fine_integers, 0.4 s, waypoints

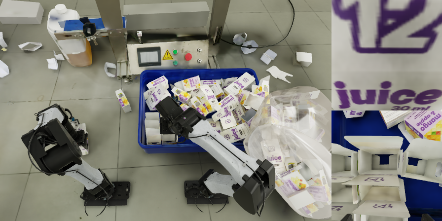R 234 -66 174, 39 8 -92, 4 -100 -7, 70. L 182 371 41, -26 -5 -96, 20 -98 0, 68. Camera -87 -17 875, 49 -3 -87, -2 -100 2
23400,-6623,17367,-30058,-321,-6168,6961,18197,37059,4118,30713,3149,-4134,6783

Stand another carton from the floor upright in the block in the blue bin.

24537,-3559,24160,-28785,-3478,-6112,7036,18900,36050,8946,30403,1514,-3495,6594
